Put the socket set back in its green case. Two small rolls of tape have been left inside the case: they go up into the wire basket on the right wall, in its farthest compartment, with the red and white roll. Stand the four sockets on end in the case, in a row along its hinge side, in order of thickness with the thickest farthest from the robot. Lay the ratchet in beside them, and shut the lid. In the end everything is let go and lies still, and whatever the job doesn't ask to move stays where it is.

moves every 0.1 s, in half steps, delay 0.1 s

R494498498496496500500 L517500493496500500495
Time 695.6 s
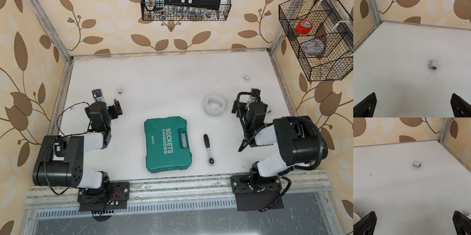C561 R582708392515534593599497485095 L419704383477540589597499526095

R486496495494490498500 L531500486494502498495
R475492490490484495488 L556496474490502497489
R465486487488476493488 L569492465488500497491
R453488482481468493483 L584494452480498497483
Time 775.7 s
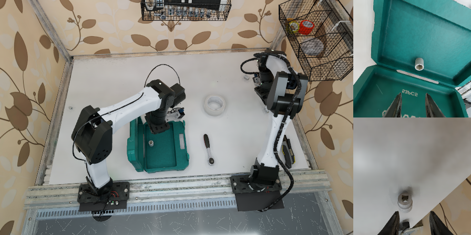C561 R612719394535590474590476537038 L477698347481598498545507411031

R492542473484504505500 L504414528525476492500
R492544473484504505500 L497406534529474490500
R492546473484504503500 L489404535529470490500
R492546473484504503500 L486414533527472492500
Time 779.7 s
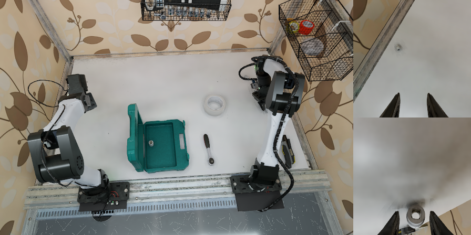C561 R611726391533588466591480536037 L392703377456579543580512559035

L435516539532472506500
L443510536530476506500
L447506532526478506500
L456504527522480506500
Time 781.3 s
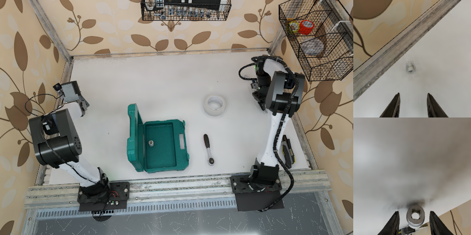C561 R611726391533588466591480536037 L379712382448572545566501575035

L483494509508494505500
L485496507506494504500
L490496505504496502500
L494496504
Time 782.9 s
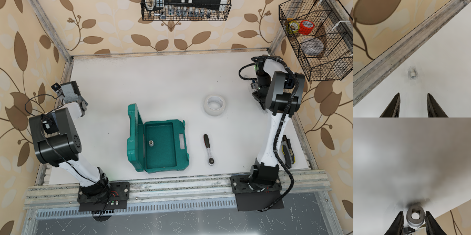C561 R611726391533588466591480536025 L377712383445569546564501577035

R500500500500500500492
R500500500500500500492
R500500500500500500495
R500500500500500500495
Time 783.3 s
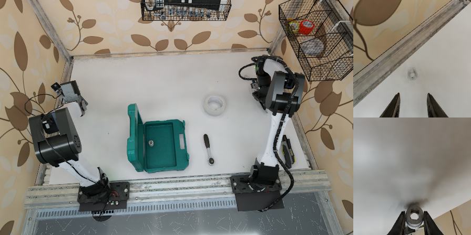C561 R611726391533588466591480536023 L377711383445569546564501577035

R500466500500500500506
R500434500
R473426490505492508500
R444432476509486517500
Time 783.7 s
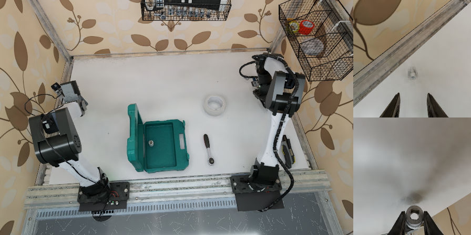C561 R611722393533589469591479536023 L377711383445570546564501577035

R413438459510480525500
R392442468518476529500
R378452475524472534500
R372460474525472538500
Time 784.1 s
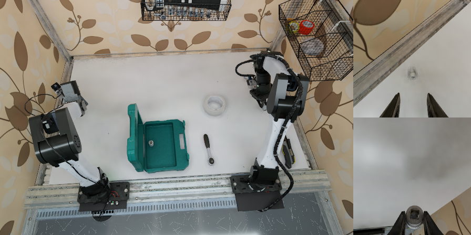C561 R598714386525594475589488544023 L377711383445570546564501577035

R366466474527472540500
R361468476529472542500
R357470475529472542500
R355472475529472544500
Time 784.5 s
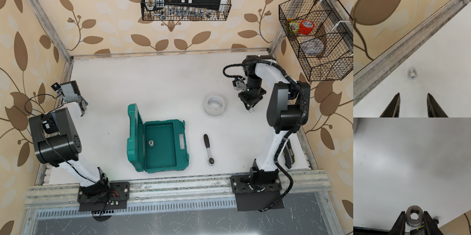C561 R578710380511599488583497556023 L377711383445570546564500577035

R355472475529472544500
R355474475529474544500
R355474477529474546500
R355474477526474548500
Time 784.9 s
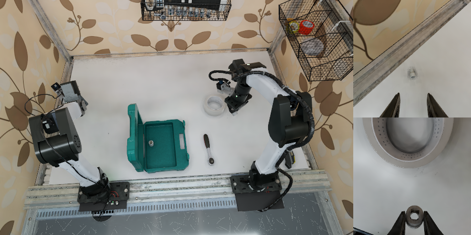C561 R558708375494600500572504569023 L377711383445570546564500577035

R355472479526476548500
R353470479526476548500
R353468479524476550500
R353468479524476552500
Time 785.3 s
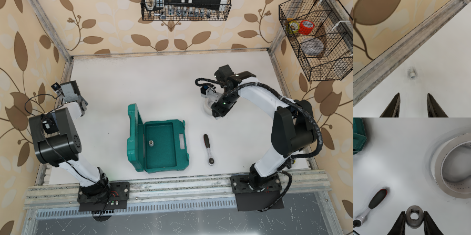C561 R538706369476597506560510580023 L377711383445570546564500577035

R355466479524476552500
R353464479524474552500
R353460479524472554500
R353458479524472554500
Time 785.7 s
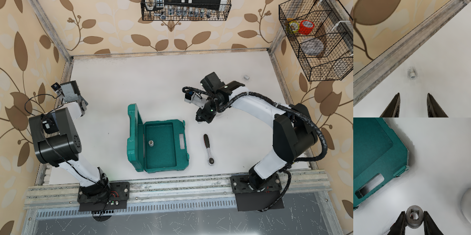C561 R518706364458590508546513588023 L377711383445570546564500577035

R357460479524470554500
R357462477524470554500
R359472477524468554500
R361486478522468552500
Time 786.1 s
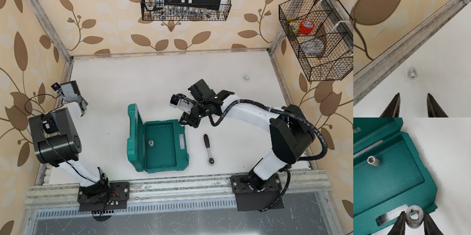C561 R500704359440579509529511595023 L377711383445570546564500577035

R369500478520468550500
R375504479523470548500
R391510484521474546500
R405512485521476544500
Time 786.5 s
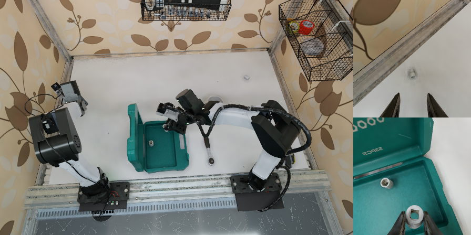C561 R484711355428570504514508599023 L377711383445570546564500577035

R423506490519480542500
R432500491517484537500
R444484492516486533500
R452476492514488529500
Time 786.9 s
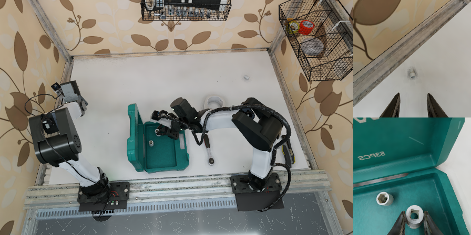C561 R477718354422562503508505600023 L377711383445570546564500577035

R467470491510490525500
R475472492507490519500
R481476489505492516500
R483480489505492514500
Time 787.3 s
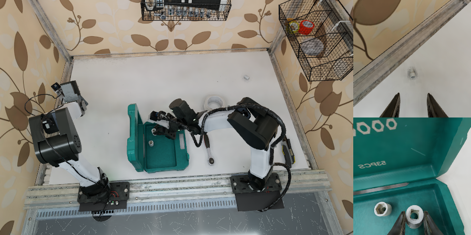C561 R475717354419559504506503600023 L377711383445570546564500577035

R483480489505492514500
R485482489503492512500
R487484489503494510500
R488488493503496508500
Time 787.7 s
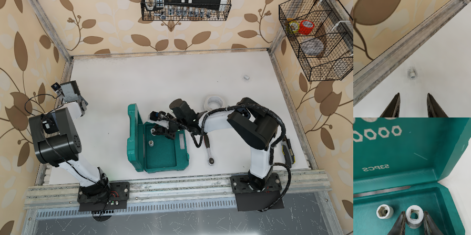C561 R473716354417556502504502600023 L377711383445570546564500577035

R492492497502498506500
R496494500
hold
hold
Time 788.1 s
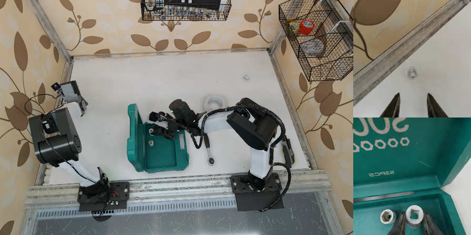C561 R472714353415553502503501600023 L377711383445570546564500577035

R502502502
R502502502
hold
R502502502
R502502502
R502502502
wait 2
R498512502
R496522504500498498500
R496530504
R494526506
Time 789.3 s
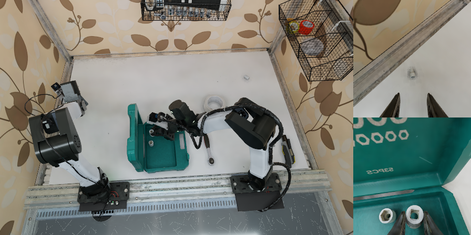C561 R473719353417556501503503600023 L377711383445570546564500577035

R492508505506498504500
R490502505506498506500
R492502503506498506500
R494502504506498504500
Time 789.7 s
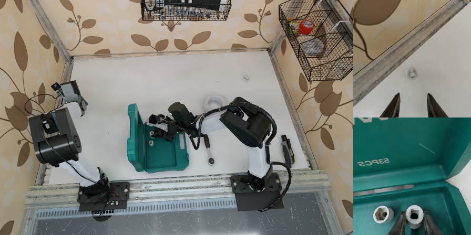C561 R472721353417555501503503600023 L377711383445570546564500577035

R496506502504498504500
R498510502
R498512500
R498514502
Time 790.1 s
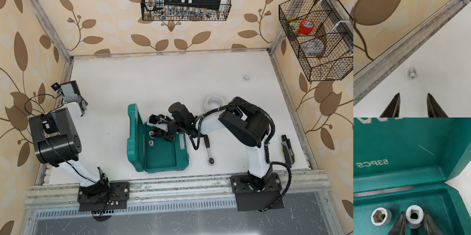C561 R472721353416554500502503600023 L377711383445570546564500577035

R500518502
R500520502
R502520502
R502520502
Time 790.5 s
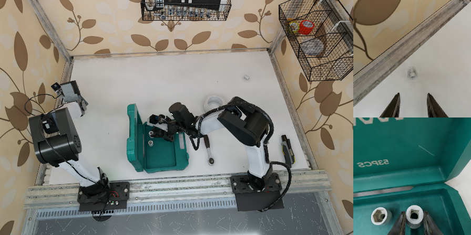C561 R471721353415552500501502600023 L377711383445570546564500577035

R504520502
R504520502502502494500
R504520502502502494500
R506520502502502494500
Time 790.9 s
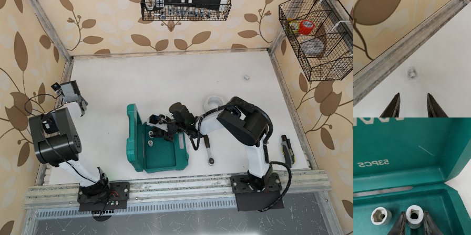C561 R471721353414551500501502600023 L377711383445570546564500577035

R506520502502504494500
R506520500500502494500
R506520500500502494500
R506520500500502494500
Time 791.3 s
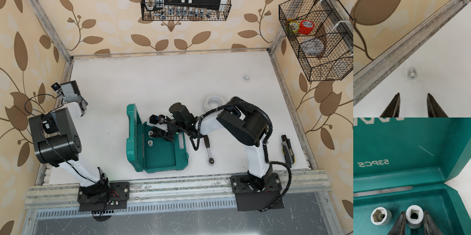C561 R471721353414551500501502600023 L377711383445570546564500577035

R506520500500502494500
R506518498501502492500
R506518498501502492500
R508520499501502492514
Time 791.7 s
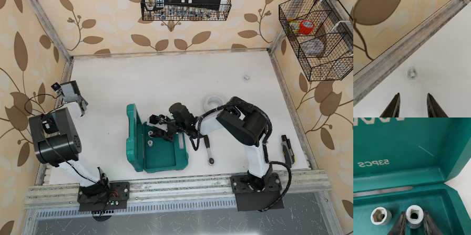C561 R471721353414550500501501600023 L377711383445570546564500577035

R506518498501502492514
R506514498498502494509
R500490498
R498486498
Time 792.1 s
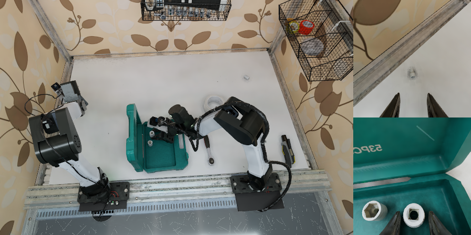C561 R472726354416555502503501600035 L377711383445570546564500577035

R498486498
R500468498 L483518513502488504500
R502448498 L466536524505478508500
R502432498 L451554534507468511495
R498414502504498506500 L445562536507464513495
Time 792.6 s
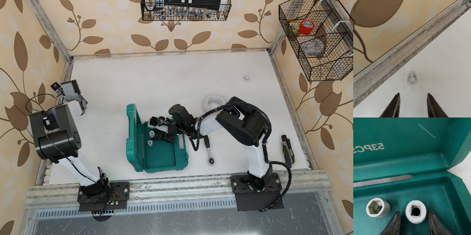C561 R473724353418557501503503600035 L374716386441568542559501581034

R496408506503498508500 L458542527507472511500
R493408508503498508500 L471524518509480509500
R510420525506504504500 L483512507508488507500
R529432536506510500500 L490514503506492504500
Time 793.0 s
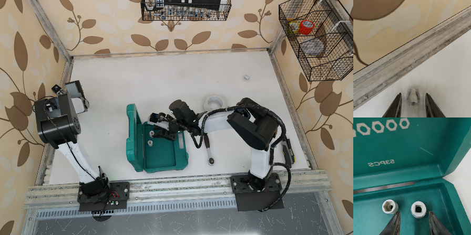C561 R474715352418558500503503600035 L369722390435565538551501586031

R550444552508516497500 L494520500502494504500
R563450563509520493500 L496522498
R556458552508516495500 L496522494
R559466548507516492500 L498522494
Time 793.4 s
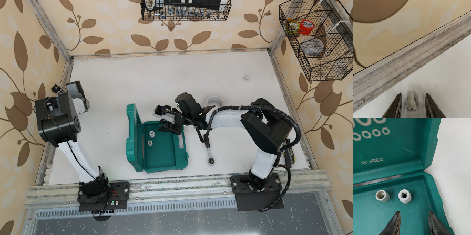C561 R483710360422562509513501599035 L368723391434564539550499587031

R563470549507514492500 L501524492
R572472556507518490500 L501526490
R551472544508512495500 L501524490
R551472540508512495500 L501524488
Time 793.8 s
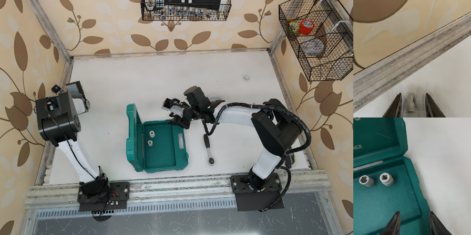C561 R494709367428568517522500597035 L368723391433563539550499587031

R555474544509512493500 L501524488
R566470553509514491500 L501526488494498500500
R552468550510512495500 L503526486494498500500
R550464550510512495500 L503524486494498500500
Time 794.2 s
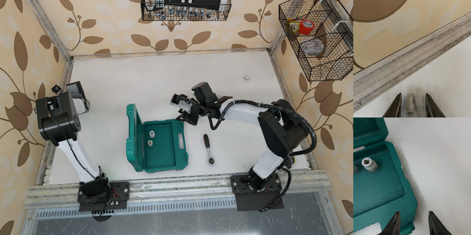C561 R505710372436573522530498595035 L368724391433564539550499587031

R552460554512512495500 L503518488
R561456563513514493500 L503518488
R548454556512512497500 L503516488
R548458554512510495505 L503512490
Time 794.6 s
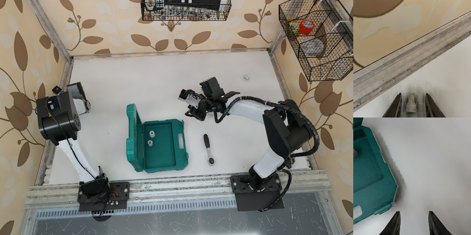C561 R515710379443577527537495593035 L368726390433564537549500587031

R552460554511510493505 L502506496
R563460563511512491500
R552460556513512493500
R552468552511510493500
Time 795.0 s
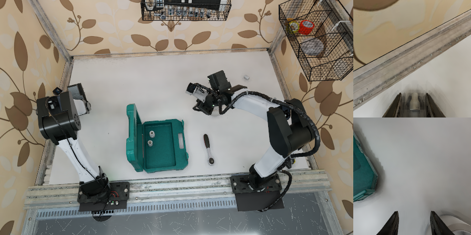C561 R524708386450580532543491590039 L368726389433564537549501587031

R556472550507510490500
R566470561507512488500
R554474556509512491500
R554486550505510488500
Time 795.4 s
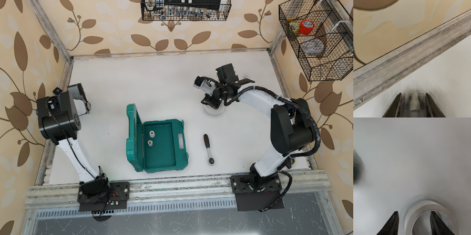C561 R534705393457583537549487586039 L368726389433564537549501587031

R559492548501510488500
R570486559503512486500
R558484552505512490500
R556486550503510488500
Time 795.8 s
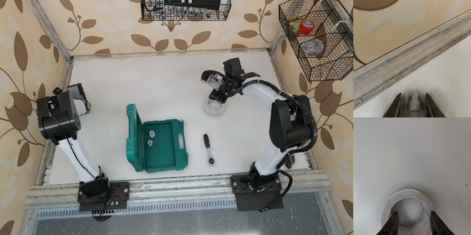C561 R544705399466586538553484583039 L368726389433564537549501587031

R558490552503510488500
R570490561501512486500
R560490551503510488500
R560492551501510488500
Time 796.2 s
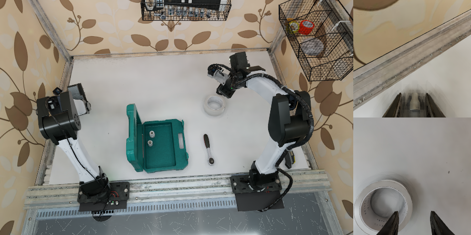C561 R553705405475589539557481580039 L368726389433564537549501587031

R562494551501510486500
R572496560501512486500
R561496549501510488500
R563500547501510488500
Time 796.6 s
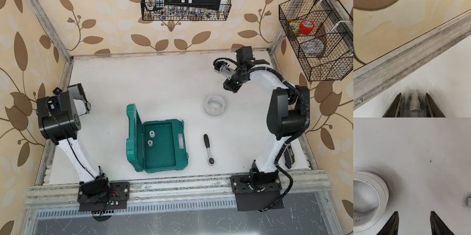C561 R563706412484591539560478577039 L368726389433564537549501587031

R564504551501510486500
R574506560499512484500
R563506549501510488500
R565506547501512488500
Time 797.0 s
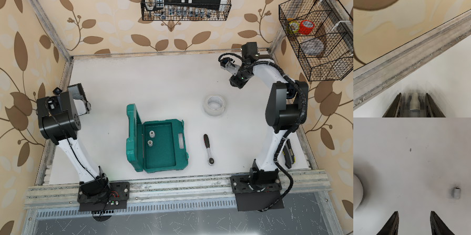C561 R573708418493592537563475574039 L368726389433564537549501587031

R565508547499512486500
R566508555501512486500
R568510551499512486500
R561510541499510488500
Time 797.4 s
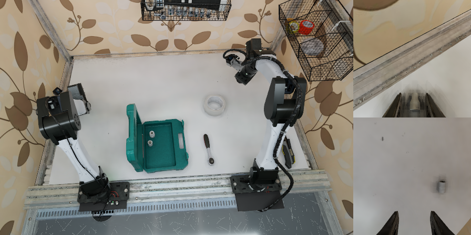C561 R581710424502593536565471570039 L368726389433564537549501587031

R551506538501508490500
R540504531501506492500
R534502527500504494500
R530502524502504496500
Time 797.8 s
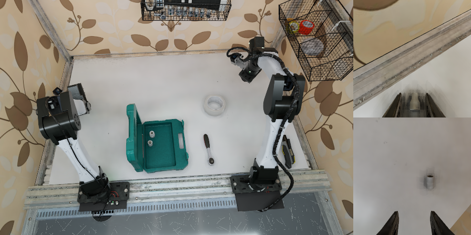C561 R587712428508594534566469569039 L368726389433564537549501587031

R528502522502504496500
R528502522502504496500
R526502524502504496500
R524502524
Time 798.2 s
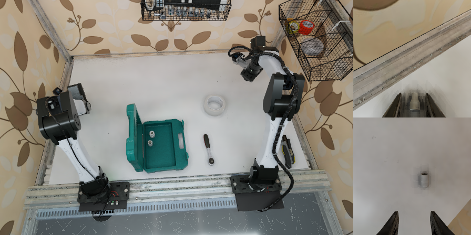C561 R590713429511594533566468568039 L368726389433564537549501587031

R524502524504504498500
R521500520
R517498517
R511496517
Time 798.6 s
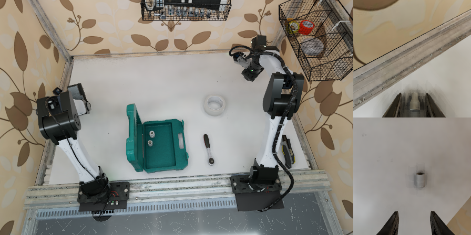C561 R592713430512594533567468567039 L368726389433564537549501587031

R509496517
R509496517
R509498515
R505498510
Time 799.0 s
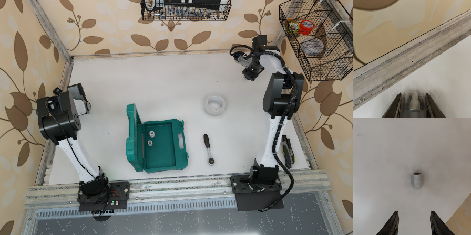C561 R593713431513593533567467567039 L368726389433564537549501587031

R501498508
R498498506
R498498506
R498498504
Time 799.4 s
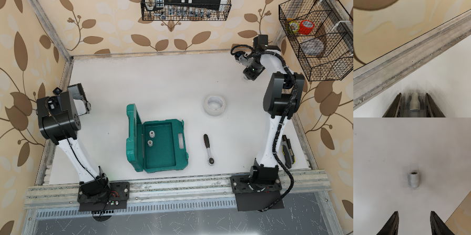C561 R594713432513593534567467566039 L368726389433564537549501587031

R498500504
R496500502
hold
hold
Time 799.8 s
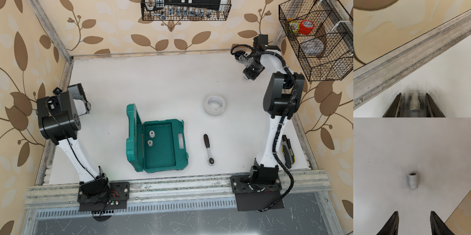C561 R594713432513593535567466566039 L368726389433564537549501587031

hold
L500498500500500500495
L500498500500500500495
L500498500500500500492
L500500500500500500492
L500500500500500500492
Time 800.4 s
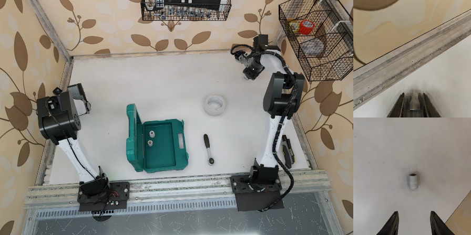C561 R594713432512593535567466566039 L368726389433564537549501587020

L500500500500500500492
L500500500500500500492
L500500500500500500493
L500500500500500500495
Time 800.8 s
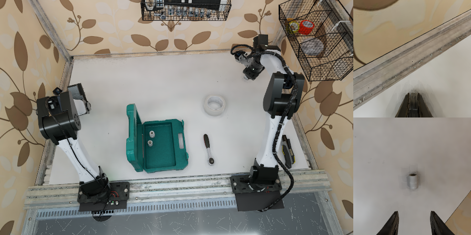C561 R594713432512593535567466566039 L368726389433564537549501587011

L500500500500500500495
L500500500500500500495
L500500500500500500495
L500466500500500500506
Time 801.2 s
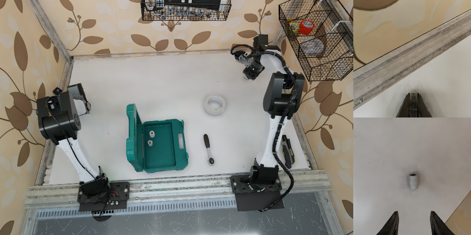C561 R594713432512593535567466566039 L368726389433564537549501587011

L500432500
L522428506498512498500
L541428513498524498500
L563448519494536496500
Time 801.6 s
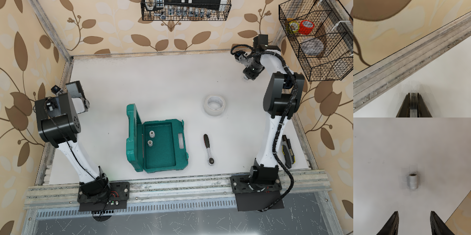C561 R594713432512593535567466566039 L369719390434564538550501586011

L581468520488544495500
L595480517486550493500
L603482514484552493500
L609486512484554493500
